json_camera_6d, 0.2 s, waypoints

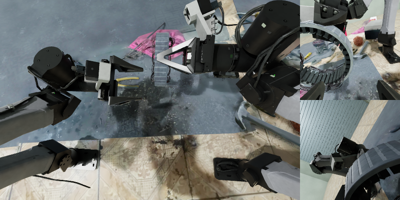R 28 -93 296, -100 -4 7, 8 -15 99, 17. L -33 -43 357, 100 5 -4, -5 99 -10, 74. Camera 539, -3 -34 -94
{"right": {"position": [0.028, -0.093, 0.296], "rotation": [0.030, -0.988, -0.152, 0.076, -0.149, 0.986], "gripper": 0.017}, "left": {"position": [-0.033, -0.043, 0.357], "rotation": [-0.033, -0.106, -0.994, -0.054, 0.993, -0.104], "gripper": 0.074}}

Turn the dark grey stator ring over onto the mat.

{"right": {"position": [0.028, -0.093, 0.296], "rotation": [0.030, -0.988, -0.152, 0.076, -0.149, 0.986], "gripper": 0.000}, "left": {"position": [-0.012, -0.046, 0.347], "rotation": [-0.051, -0.103, -0.993, -0.057, 0.993, -0.100], "gripper": 0.074}}
